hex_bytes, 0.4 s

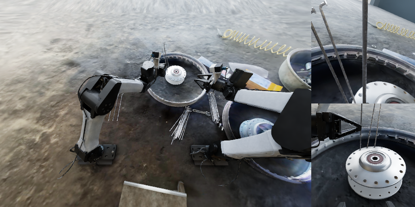R 259 420 356, -76 23 61, 63 2 78, 39. L 68 437 488, 64 9 77, 75 -31 -58, 2. Camera 562, 0 91 41, 100 0 0

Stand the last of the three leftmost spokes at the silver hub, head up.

80080080080080080092F7F1820809800800800FFF
